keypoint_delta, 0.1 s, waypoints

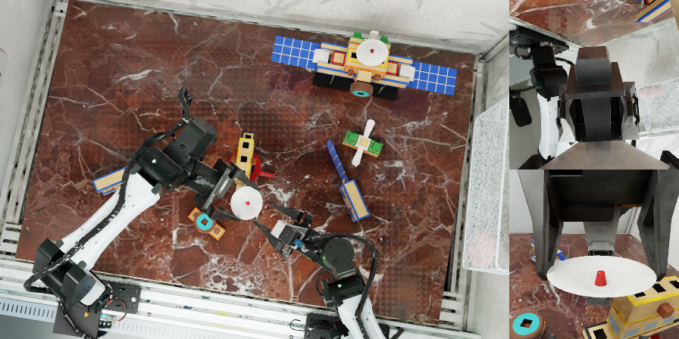R 22 1151 106, -83 8 55, 52 -20 83, 47. L -22 1118 128, 78 50 -38, 53 -21 82, 69. Camera 1361, 0 98 17, 100 0 0

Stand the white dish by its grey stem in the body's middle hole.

R481501514503499505498500497 L500499500478511467520494534
